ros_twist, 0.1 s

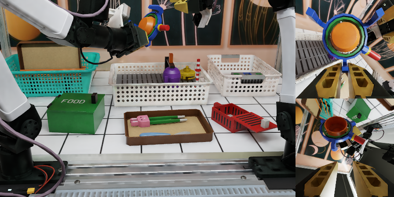R 316 -64 334, -15 94 -30, -88 -27 -40, 32. L 303 27 225, 65 -73 -23, -55 -65 53, 9. Camera -572 51 403, 93 -4 -37, -4 -100 0

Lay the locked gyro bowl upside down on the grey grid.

right_twist: {linear: {x: 0.000, y: 0.000, z: 0.000}, angular: {x: 0.00, y: 0.00, z: 0.00}}
right_gripper: {position: 0.032}
left_twist: {linear: {x: 0.139, y: 0.053, z: -0.104}, angular: {x: 1.03, y: 0.75, z: 0.28}}
left_gripper: {position: 0.000}
